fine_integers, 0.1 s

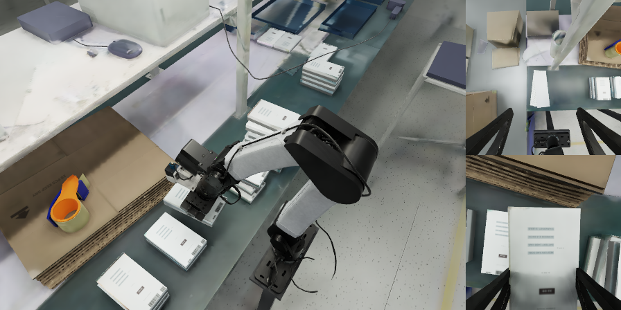R 266 -300 121, 39 3 -92, 13 -99 3, 85. L 275 357 422, 50 -2 -87, -2 -100 1, 94. Camera -44 -4 834, 35 -53 -77, -82 -57 1
26584,-30016,12096,30719,2162,6184,8459,27531,35695,42248,30233,-235,8065,9444

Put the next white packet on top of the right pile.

26663,-26603,12095,30318,337,6440,7836,27525,35687,42255,30231,-237,8066,9460
